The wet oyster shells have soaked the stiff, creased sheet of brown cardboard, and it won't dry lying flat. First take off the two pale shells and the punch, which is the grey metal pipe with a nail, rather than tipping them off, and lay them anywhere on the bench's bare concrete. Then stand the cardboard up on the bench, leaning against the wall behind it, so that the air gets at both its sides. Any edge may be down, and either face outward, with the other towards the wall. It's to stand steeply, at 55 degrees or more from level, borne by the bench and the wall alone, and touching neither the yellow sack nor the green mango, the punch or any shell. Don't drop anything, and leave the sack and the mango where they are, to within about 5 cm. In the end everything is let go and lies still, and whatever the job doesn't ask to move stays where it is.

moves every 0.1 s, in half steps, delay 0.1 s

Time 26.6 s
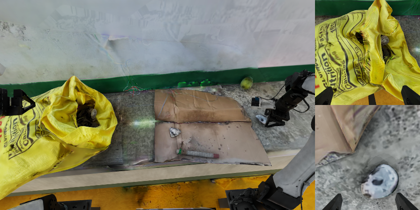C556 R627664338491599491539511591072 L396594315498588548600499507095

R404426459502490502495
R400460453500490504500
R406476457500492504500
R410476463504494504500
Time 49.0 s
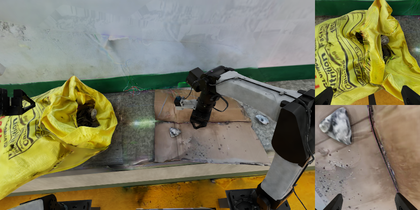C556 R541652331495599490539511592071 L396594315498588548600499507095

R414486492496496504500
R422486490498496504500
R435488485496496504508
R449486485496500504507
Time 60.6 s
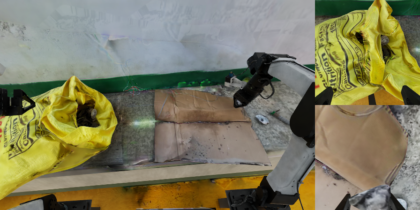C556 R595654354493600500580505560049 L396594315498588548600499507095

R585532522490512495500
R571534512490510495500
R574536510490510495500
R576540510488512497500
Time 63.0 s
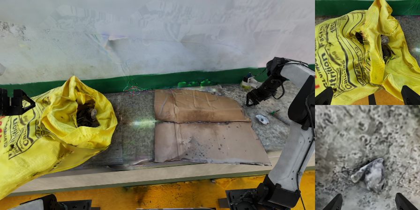C556 R622669366496600502590502544072 L396594315498588548600499507095

R509550482488500499500
R509548482488500499500
R509548482488500499500
R509546482490500499500
R509546482490500499500
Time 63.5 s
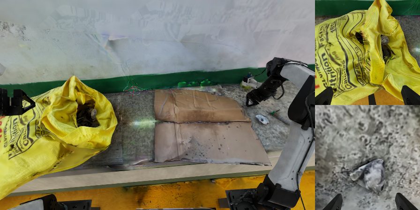C556 R622669365496600502590502544072 L396594315498588548600499507095

R509540484490500499500
R509534486492498500500
R507532488494498500500
R507530488494498500500
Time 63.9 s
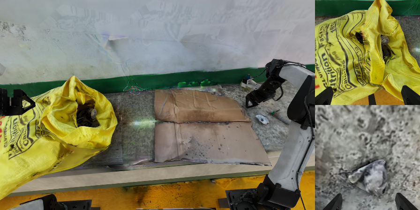C556 R622671365496600500590503544072 L396594315498588548600499507095

R507530488494500500500
R507530488494500500500
R507528488494500500500
R507530486492500500500
R507530486492500500500
R507530486492498500500
R507530486492500500500
R507528486492500500500
R507528486494500500500
R505530486492500502500
R507530486492500502500
R505528488494498500500
R505528488494498500500
R505528488494498500500
R505528488494498500500
R505528488494498500500
R505528488494498500500
R505524488494500502500
R505520490
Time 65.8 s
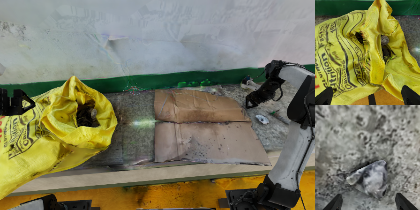C556 R622673364497600499589503545072 L396594315498588548600499507095

R502510494
hold
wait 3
R498454500
R498406500
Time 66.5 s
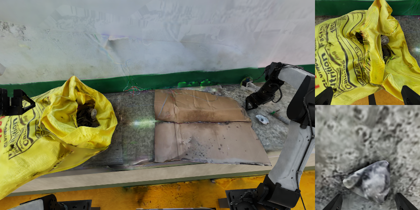C556 R623675363496600498590504544072 L396594315498588548600499507094

R478384503500508502495
R458378506504516504495
R432402497504532508492
R412422496503542512492
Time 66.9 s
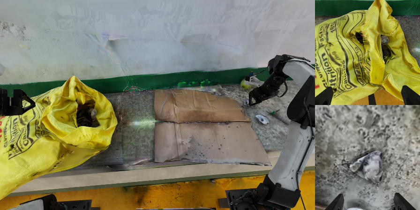C556 R622665364496600497591505540067 L396594315498588548600499507094

R398438503507550516492
R392454502507556518492
R422462502507544514492
R425462514511546513492
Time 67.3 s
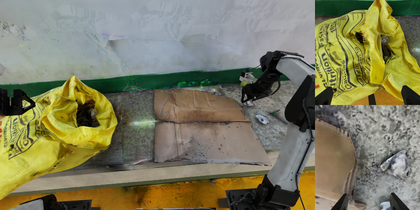C556 R608660363490599497597510522055 L396594315498588548600499507094

R421458520513550513492
R437460519513540511492
R423458520515542513492
R417458524515546513492
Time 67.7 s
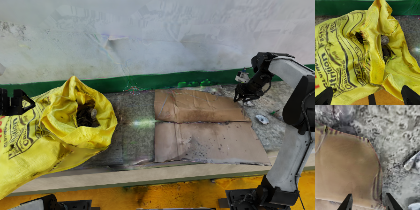C556 R598660363486599499599514503043 L396594315498588548600499507094

R435460519513538511492
R425458524515542513492
R419458524517548515492
R437460519515540513492
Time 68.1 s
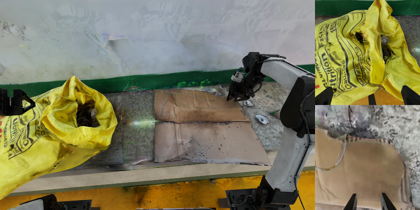C556 R588660363483599504597517485032 L396594315498588548600499507094

R425458522515542513492
R418458528517546515492
R437460523515538513492
R425460522515542515492
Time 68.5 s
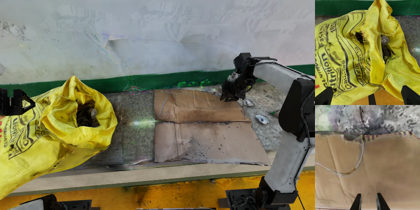C556 R578660364481598509592521468020 L396594315498588548600499507094

R421458526517548515492
R437460523515540513493
R427458524517542513494
R422458528517548515495
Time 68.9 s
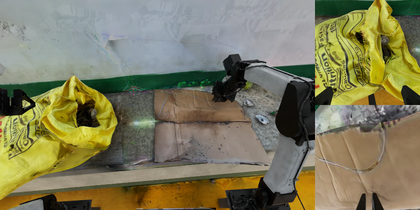C556 R567660364479597513584525452008 L396594315498588548600499507094

R441458525515540513495
R431458524517542513500
R427458526517548513500
R445460525516540509500
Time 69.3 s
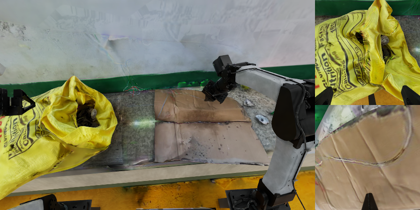C556 R557660364477596518573529438000 L396594315498588548600499507094

R433458525517542511500
R428460528517550513500
R447462527517542511500
R435462525515544513500
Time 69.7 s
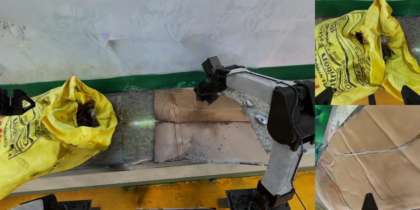C556 R547659365478595524560533427000 L396594315498588548600499507094

R431466526515550513500
R424476530515554513500
R418486536515554515500
R432506547515542513500
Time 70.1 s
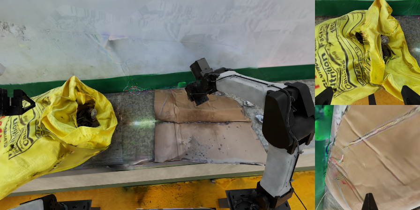C556 R536659365480593530543536418000 L396594315498588548600499507094

R455518552514530509500
R469518551512520505500
R476510547512512505500
R478500543514510505500
